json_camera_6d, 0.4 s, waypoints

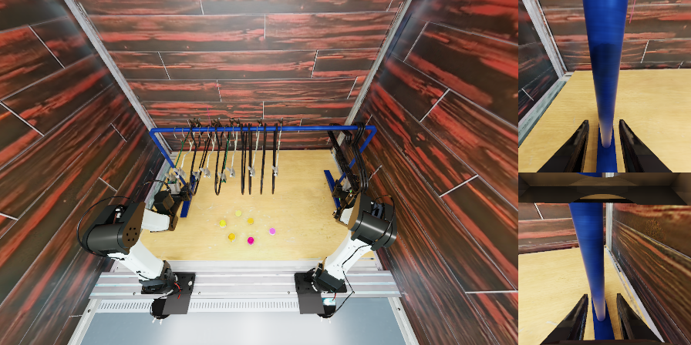R 436 52 844, 19 -63 75, 98 16 -12, 40. L -400 64 841, -2 -63 78, 100 -1 2, 40. Camera 796, 0 -62 -79
{"right": {"position": [0.436, 0.052, 0.844], "rotation": [0.049, -0.759, -0.649, 0.980, 0.162, -0.116], "gripper": 0.040}, "left": {"position": [-0.400, 0.064, 0.841], "rotation": [0.005, -0.778, -0.628, 1.000, -0.009, 0.019], "gripper": 0.040}}

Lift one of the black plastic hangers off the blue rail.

{"right": {"position": [0.432, 0.052, 0.851], "rotation": [0.055, -0.766, -0.640, 0.982, 0.157, -0.103], "gripper": 0.006}, "left": {"position": [-0.400, 0.064, 0.849], "rotation": [-0.004, -0.785, -0.620, 1.000, -0.014, 0.010], "gripper": 0.006}}
